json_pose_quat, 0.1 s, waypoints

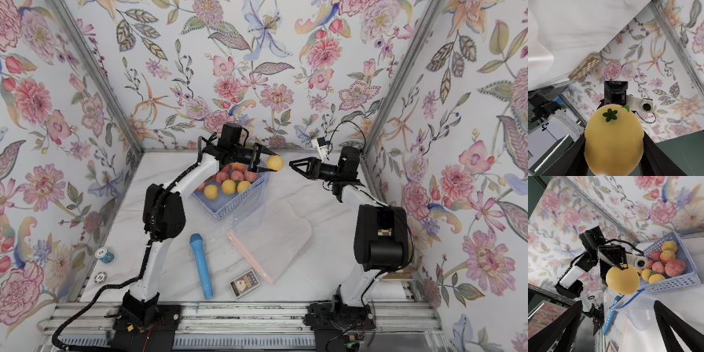R 421 -168 257, 30 95 -4, 56 -21 -80, 94. L 445 -100 246, -9 -97 -24, 78 -22 59, 51. Camera -139 -56 880, 64 -1 -77, 0 -100 0
{"right": {"position": [0.421, -0.168, 0.257], "rotation": [0.616, -0.711, -0.122, -0.317], "gripper": 0.094}, "left": {"position": [0.445, -0.100, 0.246], "rotation": [0.539, 0.721, 0.316, -0.300], "gripper": 0.051}}

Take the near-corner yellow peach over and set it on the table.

{"right": {"position": [0.426, -0.157, 0.257], "rotation": [0.616, -0.713, -0.121, -0.314]}, "left": {"position": [0.444, -0.099, 0.248], "rotation": [0.535, 0.723, 0.315, -0.302], "gripper": 0.040}}
